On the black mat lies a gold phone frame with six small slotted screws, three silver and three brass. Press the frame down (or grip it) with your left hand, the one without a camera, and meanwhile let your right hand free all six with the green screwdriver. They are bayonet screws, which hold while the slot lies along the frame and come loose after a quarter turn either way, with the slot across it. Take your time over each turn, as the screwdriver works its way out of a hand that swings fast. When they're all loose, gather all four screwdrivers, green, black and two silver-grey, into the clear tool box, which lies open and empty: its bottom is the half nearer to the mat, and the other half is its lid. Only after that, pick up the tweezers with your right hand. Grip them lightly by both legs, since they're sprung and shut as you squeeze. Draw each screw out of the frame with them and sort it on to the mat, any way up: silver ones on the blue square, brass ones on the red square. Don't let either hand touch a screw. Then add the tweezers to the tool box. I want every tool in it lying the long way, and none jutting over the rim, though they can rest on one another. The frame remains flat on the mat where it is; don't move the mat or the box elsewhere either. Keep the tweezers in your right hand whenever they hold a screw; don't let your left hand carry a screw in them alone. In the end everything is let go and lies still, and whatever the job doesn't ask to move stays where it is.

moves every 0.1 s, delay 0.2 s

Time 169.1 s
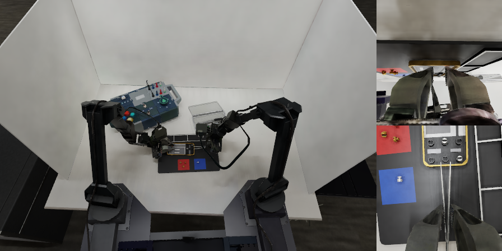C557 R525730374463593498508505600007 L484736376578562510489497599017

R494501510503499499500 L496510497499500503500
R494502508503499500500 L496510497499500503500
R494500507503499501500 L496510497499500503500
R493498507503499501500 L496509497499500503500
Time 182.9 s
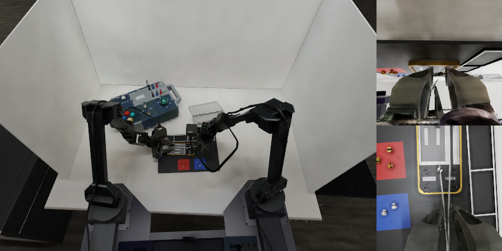C557 R515730375462592505507498600008 L484736376578562510489497599017

R504508494497499498500 L496510496498500503500
R504507495 L496510496498500503500
R503506495 L496510497498500503500
R503506496 L496509497499500503500
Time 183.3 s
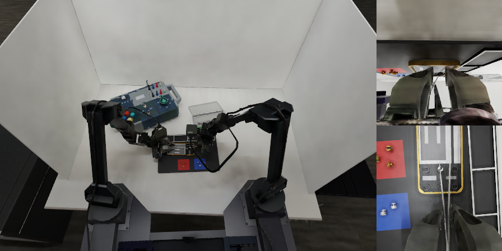C557 R515730375463593504507498600008 L484736376578562510489497599017

R502504497 L496510497499500503500
R501503497 L496510497499500503500
R501501498 L496510496499500503500
L496510496499500503500
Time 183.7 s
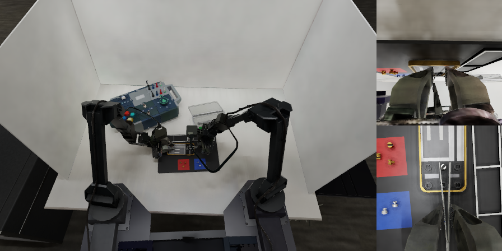C557 R516732374464593503507500600008 L484736376578562510489497599017

L496510496499500503500
R500500499500500500492 L496510496498500503500
R500500499500500500492 L496509496499500503500
L495509497499500503500
L495510496498500503500
